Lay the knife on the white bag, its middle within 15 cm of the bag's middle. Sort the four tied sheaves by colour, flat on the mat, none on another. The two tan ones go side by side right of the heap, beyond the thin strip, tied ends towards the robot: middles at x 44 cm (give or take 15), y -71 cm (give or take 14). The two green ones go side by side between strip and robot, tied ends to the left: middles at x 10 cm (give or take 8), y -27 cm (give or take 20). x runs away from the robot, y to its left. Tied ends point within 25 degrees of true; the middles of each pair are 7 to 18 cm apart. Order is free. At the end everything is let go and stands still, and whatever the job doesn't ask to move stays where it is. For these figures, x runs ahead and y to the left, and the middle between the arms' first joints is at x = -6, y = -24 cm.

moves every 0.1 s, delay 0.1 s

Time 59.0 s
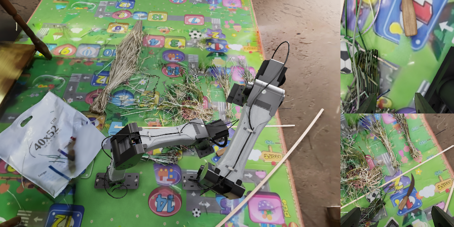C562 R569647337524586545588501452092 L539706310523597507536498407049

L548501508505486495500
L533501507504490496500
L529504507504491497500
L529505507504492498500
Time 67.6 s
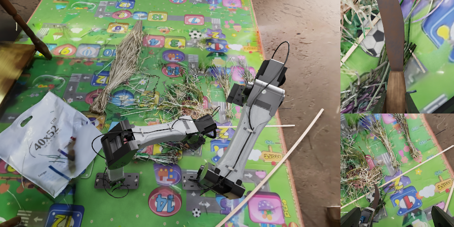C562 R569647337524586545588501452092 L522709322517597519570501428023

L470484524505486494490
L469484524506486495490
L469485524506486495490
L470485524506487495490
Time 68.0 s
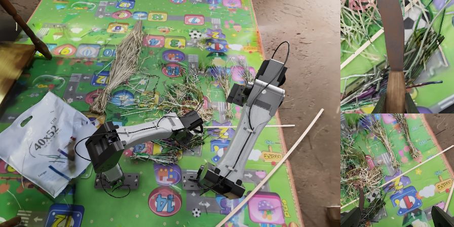C562 R569647337524586545588501452092 L509708326515597521579501438023

L469486524506487495490
L467486524506487495490
L468486524506487496490
L468486524506487496490
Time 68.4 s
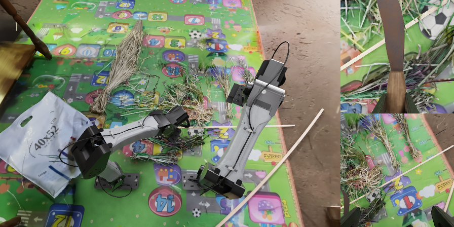C562 R569647337524586545588501452092 L495707330513596524586501450023

L467487524506487497490
L466488523505488497490
L465489522505489498490
L464489521505490498490
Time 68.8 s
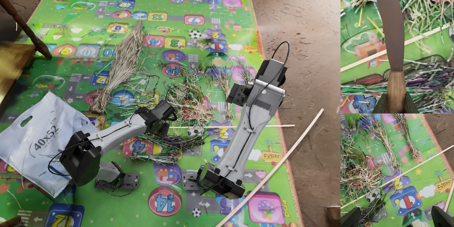C562 R569647337524586545588501452092 L483706336510596527593500464023

L465490519504491499490
L465490519504491499490
L464490519504491499490
L465490519504492499490
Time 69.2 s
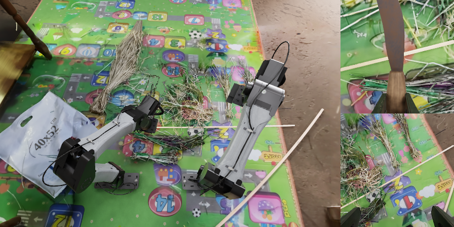C562 R569647337524586545588501452092 L469706340506596528597501477023

L465490519504492499490
L464491519504492499490
L464491518504493499490
L463491515504493499490
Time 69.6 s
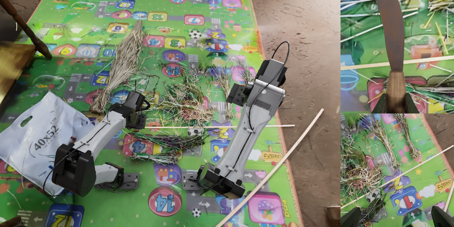C562 R569647337524586545588501452092 L455706344501596529600501491023

L462490513504493499490
L463490512504493499490
L462491510504493499490
L461492508504493499490
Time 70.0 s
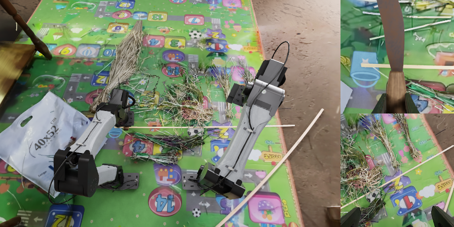C562 R569647337524586545588501452092 L442705346498596529600501504023

L462492507504493500490
L462491505504493500490
L460491504504493500490
L460491503504493501490
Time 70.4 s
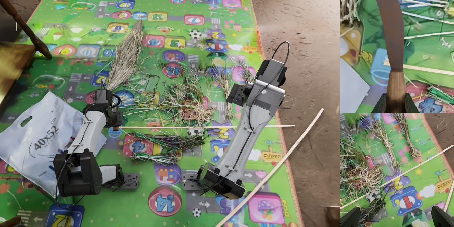C562 R569647337524586545588501452092 L428706345495596528599500517023

L460492501504493501490
L460492501504493501490
L460492501504493501490
L459492502504493501490
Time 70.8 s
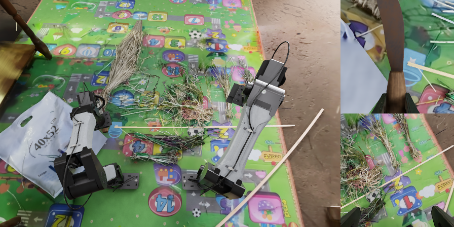C562 R569647337524586545588501452092 L414706342492596527596500529023

L457493503504493501490
L456492505504493502490
L454489508505493503490
L451485510507493504490
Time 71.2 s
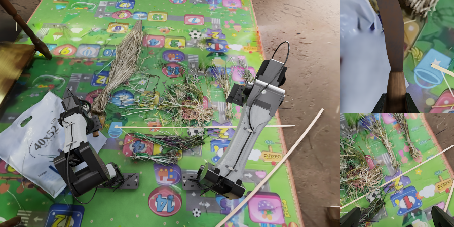C562 R569647337524586545588501452092 L403708337490597523591499541023

L449482513508493504490
L448482512507493504490
L447483511507492505490
L447484511506492505490
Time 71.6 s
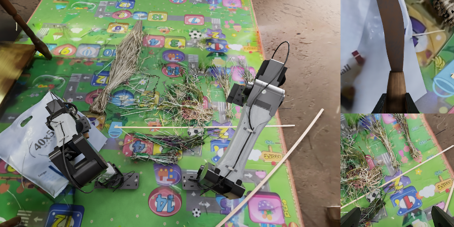C562 R569647337524586545588501452092 L390709335488597522586499552023

L445483510506492505490
L443484509506492506490
L444484508506492506490
L444485507506493506490
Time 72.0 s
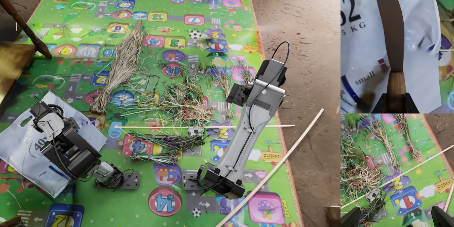C562 R569647337524586545588501452092 L376709333485597521579499562023

L442486507505494506490
L443487506505495506490
L445497506505497506490
L449504506505498506490
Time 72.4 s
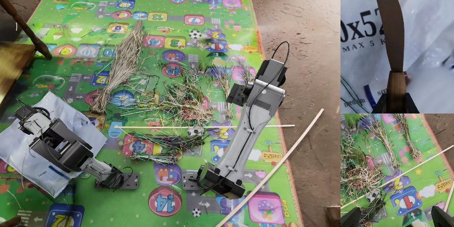C562 R569647337524586545588501452092 L363710332483597520573499568023

L454509506504499505490
L464502508504500505490
L471501510505501506490
L475500512505502507490
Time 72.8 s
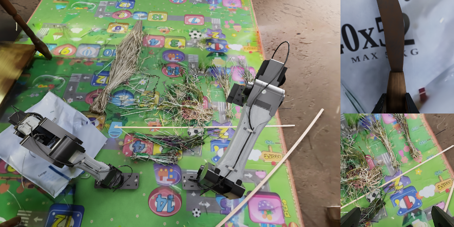C562 R569647337524586545588501452092 L356717331483597519571499570023

L478504510504502506490
L484508507503501504490
L487509505503501503490
L489510503
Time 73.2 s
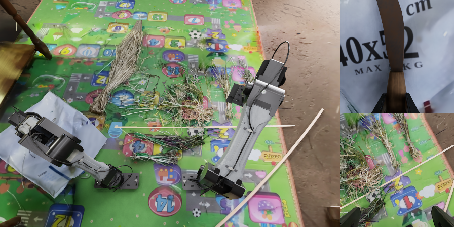C562 R569647337524586545588501452092 L353719332479595522572500570023

L490509503
L489509503
L490508504
L489507504
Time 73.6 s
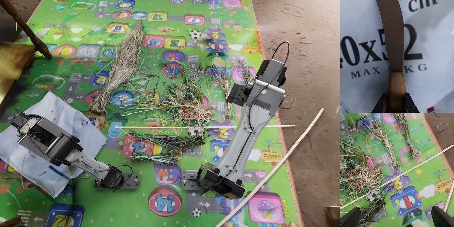C562 R569647337524586545588501452092 L353722332479595522572499570023

L490504504
L490502504
L490501504
L490501503
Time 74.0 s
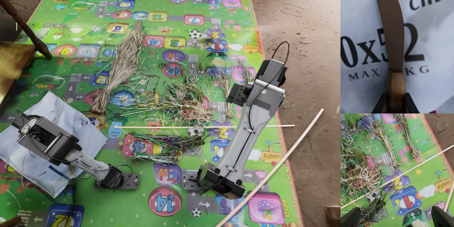C562 R569647337524586545588501452092 L352723332479595522572499570023

L490501503
L490501503
L492501503501501501529
L493500503500501501529
L493499502500500501522
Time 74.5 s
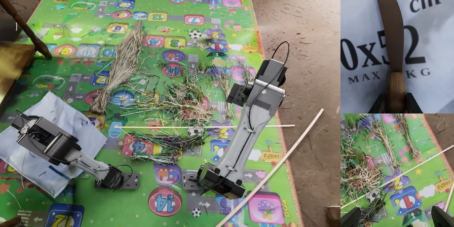C562 R569647337524586545588501452092 L352724332480595523572498569050

L494495503
L495495503
L496495502
L497496501
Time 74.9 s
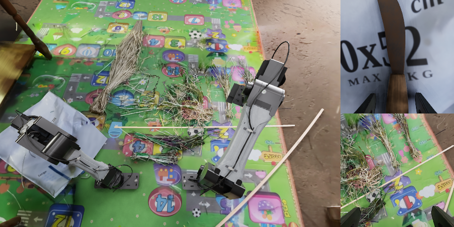C562 R569647337524586545588501452092 L350724333479595524573499569050

L498497501
L499498500
hold
hold
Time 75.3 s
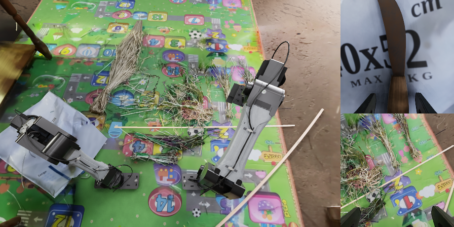C562 R569647337524586545588501452092 L350723333479595524573499569050

L497487502
L494475503
L496464502
L501460499
L508458495501500503511
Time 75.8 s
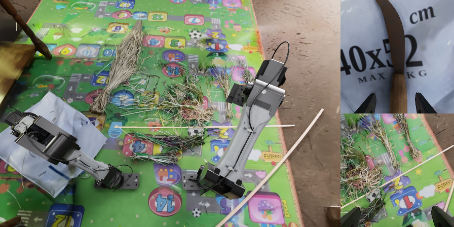C562 R569647337524586545588501452092 L350718334482596522572498569050

L510452494502500505511
L514451491502500505516
L517455489502500504511
L519459487502500504515
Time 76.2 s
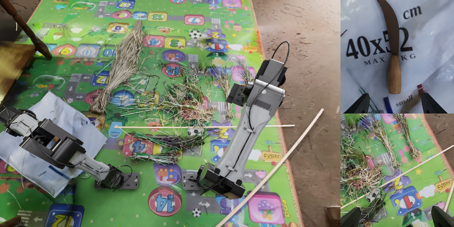C562 R569647337524586545588501452092 L355705330482596522572498569071

L521462486502500504510
L523464484501500504515
L526467483501500503511
L518480487500500502506
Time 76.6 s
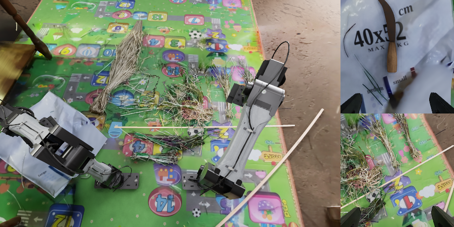C562 R569647337524586545588501452092 L361694327479595523572499569088

L510491492
L506500494
L506502494
L506502495
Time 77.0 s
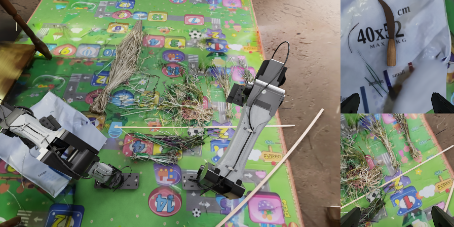C562 R569647337524586545588501452092 L363690326478594524572499569091

L506502495
L506502495
L505502496
L503502497
L502502498
